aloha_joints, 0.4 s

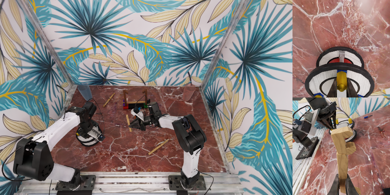R joints 27 110 58 7 -65 -20, 298 20 120, -15 94 -30, 93 3 -36, 11. L joints -13 85 61 -66 -1 109, 241 254 109, 1 2 -100, -85 53 1, 14. Camera -110 -60 911, 63 -2 -78, 0 -100 2
[-0.227, 1.477, 1.068, -1.151, -0.023, 1.900, 0.15, 0.474, 1.919, 1.019, 0.128, -1.128, -0.351, 0.12]

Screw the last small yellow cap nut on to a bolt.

[-0.223, 1.473, 1.052, -1.137, -0.014, 1.930, 0.00, 0.474, 1.919, 1.019, 0.128, -1.128, -0.351, 0.00]
